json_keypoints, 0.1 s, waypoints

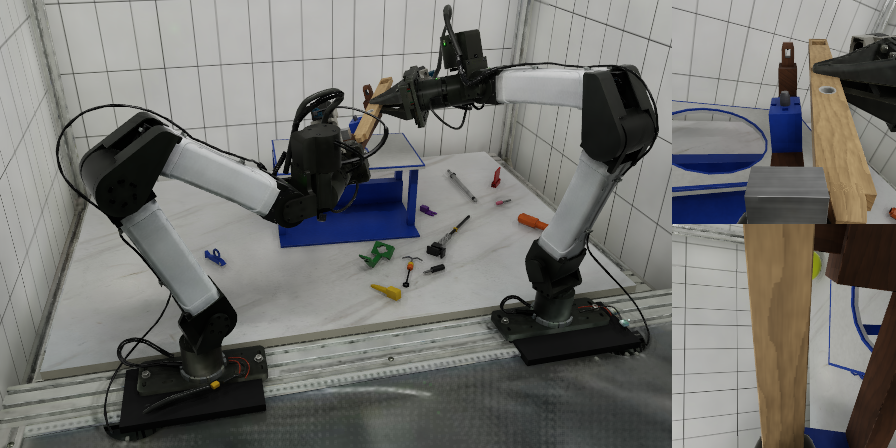R 339 -70 313, 49 83 -27, 1 -31 -95, 12. L 228 14 272, 89 -45 1, -44 -85 28, 24. Camera -759 259 685, 85 -19 -49, -22 -98 0
{"right": {"points": [280.4, -169.7, 345.0, 338.6, -65.0, 327.6, 338.9, -74.9, 297.6]}, "left": {"points": [120.7, 68.3, 270.3, 218.1, -4.8, 277.8, 237.3, 32.8, 265.3]}}

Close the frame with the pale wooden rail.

{"right": {"points": [281.1, -168.7, 346.7, 341.7, -67.2, 323.7, 341.5, -73.4, 304.6]}, "left": {"points": [117.7, 64.9, 266.1, 216.8, -3.5, 268.2, 226.4, 13.2, 262.9]}}
